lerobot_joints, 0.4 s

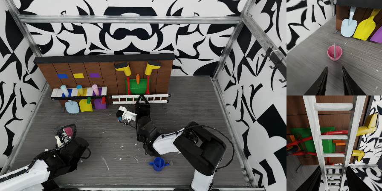R joints 49 101 40 66 45 -92, 376 -62 213, 100 5 4, -4 -3 100, 55. L joints -41 52 15 -20 -54 -52, 227 290 85, 76 41 -51, 48 -88 -1, 36. Camera -127 -58 870, 63 -2 -78, 0 -100 2
{"right_j1.pos": 48.9, "right_j2.pos": 101.3, "right_j3.pos": 39.5, "right_j4.pos": 66.0, "right_j5.pos": 45.3, "right_j6.pos": -91.7, "right_grip.pos": 58, "left_j1.pos": -40.9, "left_j2.pos": 52.2, "left_j3.pos": 15.0, "left_j4.pos": -20.0, "left_j5.pos": -53.8, "left_j6.pos": -52.0, "left_grip.pos": 38}

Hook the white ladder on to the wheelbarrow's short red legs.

{"right_j1.pos": 47.5, "right_j2.pos": 104.7, "right_j3.pos": 41.7, "right_j4.pos": 64.5, "right_j5.pos": 43.9, "right_j6.pos": -91.9, "right_grip.pos": 52, "left_j1.pos": -40.9, "left_j2.pos": 52.2, "left_j3.pos": 15.0, "left_j4.pos": -20.0, "left_j5.pos": -53.8, "left_j6.pos": -52.0, "left_grip.pos": 37}
